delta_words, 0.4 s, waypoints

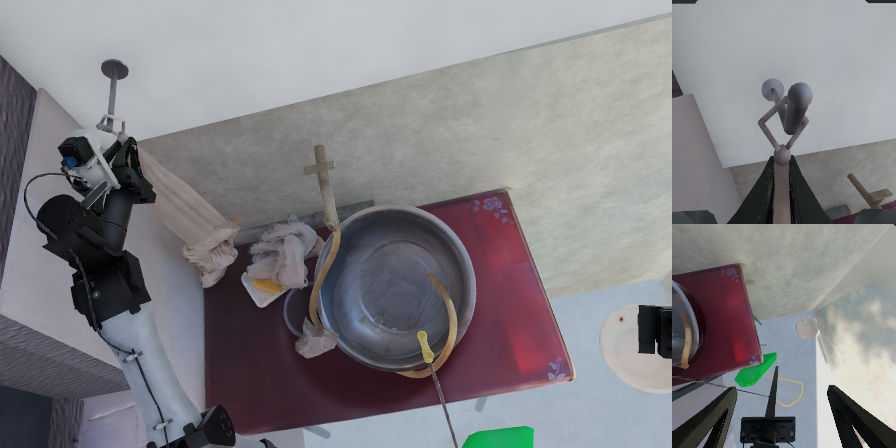R 359 833 230, 7 87 48, 99 -3 -10, 92. L -443 587 483, 4 -3 100, 100 0 -4, 15. Camera 1154, -17 87 46, 98 19 0

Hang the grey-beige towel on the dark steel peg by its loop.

R right 0 tipaway 0 L up 1 near 2 ccw 1 tipright 1 close 15
